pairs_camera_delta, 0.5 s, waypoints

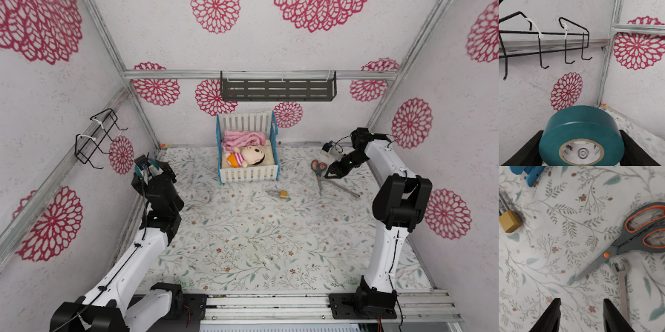R 353 32 869, -40 45 80, 69 -42 58, 42. L -336 10 653, -66 -56 50, 75 -55 37, 71. Camera 804, -1 -64 -77

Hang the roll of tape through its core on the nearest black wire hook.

R: position x=+56 y=+5 z=+35 rotation rx=+1.1 ry=+5.9 rz=-9.5 grip=-1 | L: position x=-53 y=-13 z=-10 rotation rx=-1.9 ry=-13.2 rz=-12.5 grip=-41
